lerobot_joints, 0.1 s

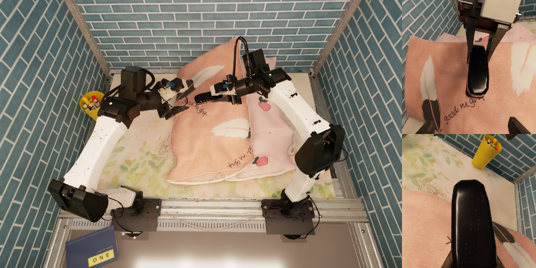R joints 25 100 99 -49 -47 -74, 344 -10 289, 8 85 -51, 87 19 46, 33. L joints -19 72 78 -42 35 43, 298 102 336, 46 -75 -47, -88 -34 -33, 72. Camera -179 18 931, 49 3 -87, 1 -100 -2
{"right_j1.pos": 25.3, "right_j2.pos": 100.4, "right_j3.pos": 99.3, "right_j4.pos": -48.8, "right_j5.pos": -47.5, "right_j6.pos": -73.7, "right_grip.pos": 34, "left_j1.pos": -18.6, "left_j2.pos": 72.0, "left_j3.pos": 78.5, "left_j4.pos": -41.6, "left_j5.pos": 34.6, "left_j6.pos": 43.2, "left_grip.pos": 76}

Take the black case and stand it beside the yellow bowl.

{"right_j1.pos": 25.5, "right_j2.pos": 101.1, "right_j3.pos": 99.6, "right_j4.pos": -46.4, "right_j5.pos": -48.9, "right_j6.pos": -73.3, "right_grip.pos": 0, "left_j1.pos": -18.7, "left_j2.pos": 72.5, "left_j3.pos": 79.7, "left_j4.pos": -42.9, "left_j5.pos": 36.1, "left_j6.pos": 43.6, "left_grip.pos": 75}
